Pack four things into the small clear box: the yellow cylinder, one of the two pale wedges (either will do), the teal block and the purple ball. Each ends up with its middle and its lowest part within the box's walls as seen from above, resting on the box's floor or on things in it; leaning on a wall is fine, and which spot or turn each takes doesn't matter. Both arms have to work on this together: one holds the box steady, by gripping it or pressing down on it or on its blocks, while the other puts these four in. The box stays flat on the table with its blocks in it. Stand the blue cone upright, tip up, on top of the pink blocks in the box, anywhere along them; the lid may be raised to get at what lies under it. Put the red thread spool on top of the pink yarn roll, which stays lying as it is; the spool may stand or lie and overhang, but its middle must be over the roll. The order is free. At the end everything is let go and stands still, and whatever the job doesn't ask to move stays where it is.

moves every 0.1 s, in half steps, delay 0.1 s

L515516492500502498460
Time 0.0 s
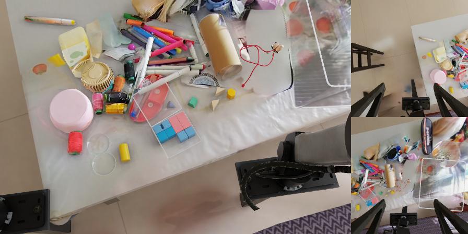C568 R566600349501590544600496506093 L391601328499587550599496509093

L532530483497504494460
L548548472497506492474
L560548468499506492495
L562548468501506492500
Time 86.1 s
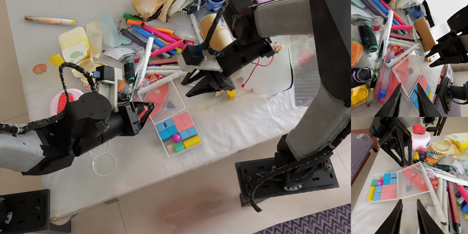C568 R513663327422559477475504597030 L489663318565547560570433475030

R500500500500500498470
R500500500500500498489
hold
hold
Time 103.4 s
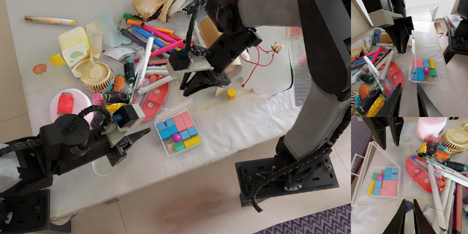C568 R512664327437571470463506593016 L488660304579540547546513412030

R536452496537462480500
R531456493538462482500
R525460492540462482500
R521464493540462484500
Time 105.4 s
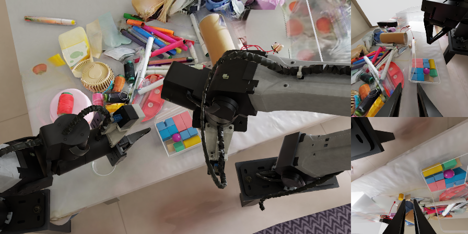C568 R527656308501597526401498511016 L488659304579540547546513412030

R443504509543472505500
R437508512541474506500
R437506514537476506500
R439502513530482510500
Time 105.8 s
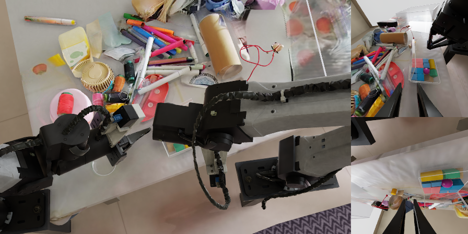C568 R522658307500589545400503492016 L488659304579540547546513412030

R443500513522488513500
R447498510514492514500
R451500508510494513500
R452502503508494513500
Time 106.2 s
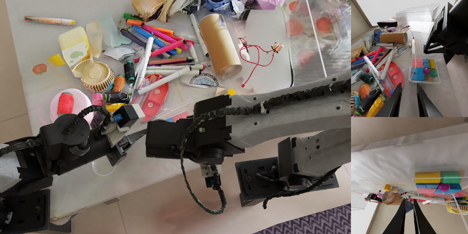C568 R519660308497584554401506486016 L488659304579540547546513412030

R452502501506492511500
R452502501506492511500
R458500500504494512500
R464498500502494512500
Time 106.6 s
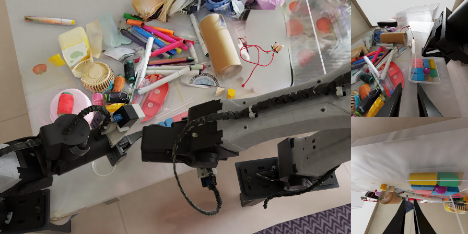C568 R516661309496582557401506484016 L488659304579540547546513412030

R467494499500496512500
R469494499500496510500
R471494496500496510500
R471494496500496510500
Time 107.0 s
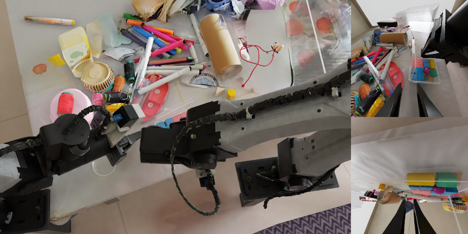C568 R515661309495581558401506484016 L488659304579540547546513412030

R473494498499496508500
R480496499499498506500
R484496498
R488496498
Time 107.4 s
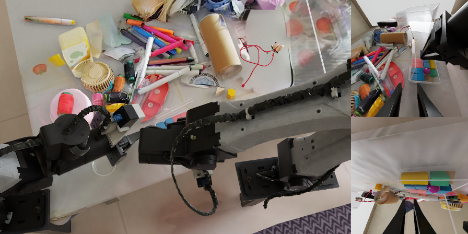C568 R513661309492581558402503482016 L488659304579540547546513412030

R492496499
hold
hold
hold
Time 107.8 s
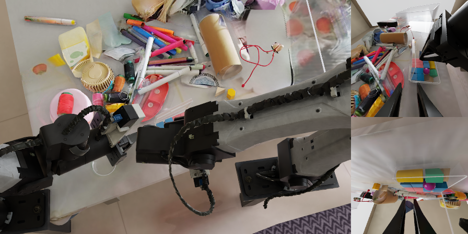C568 R512661309491581558402502482016 L488659304579540547546513412030

R498508502
R497514507498498500500
R495518507
R495520509498498502500
R502524510
R505528509498498500500
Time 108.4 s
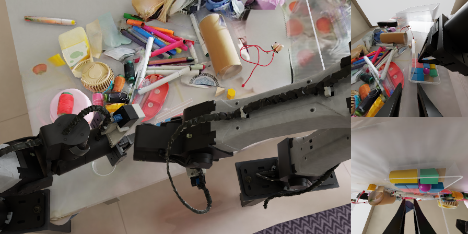C568 R509662310489581558402500481016 L488659304579540547546513412030

R507528509
R507522505
R507516503
R510512500
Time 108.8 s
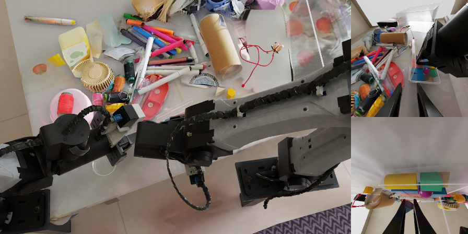C568 R509664311487581557402499480016 L488659304579540547546513412030

R512512502
R514512502
R512510502
R508506501
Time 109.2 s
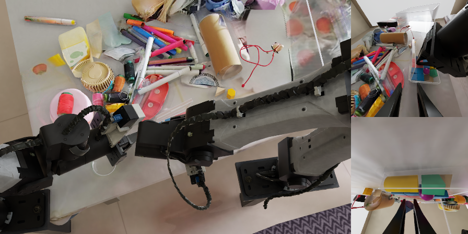C568 R509665311488581557402499480016 L488659304579540547546513412030

R504502499
hold
hold
hold
R500500500500500500514
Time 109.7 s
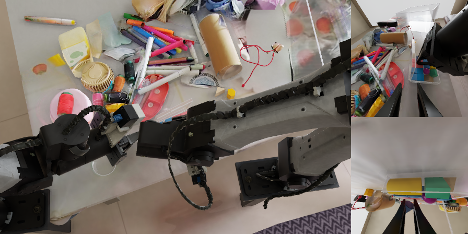C568 R510666311488581557402500480016 L488659304579540547546513412030

R500500500500500500513
R500500500500500500508
hold
hold
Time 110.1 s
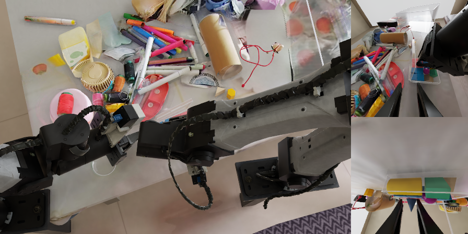C568 R510666311488581557402500480028 L488659304579540547546513412030

hold
R501492494
R504486487
R506478475493504505500
R509470466485508508500
R503468467476514516500
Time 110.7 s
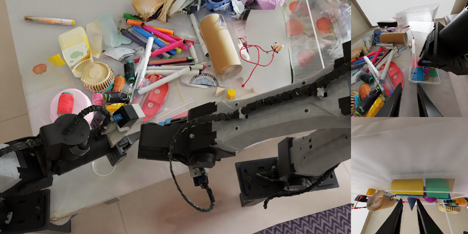C568 R511665309488582556402500480028 L488659304579540547546513412030

R496468472469516521500
R494480477463518524500
R495490481461518524500
R492500485465514522500
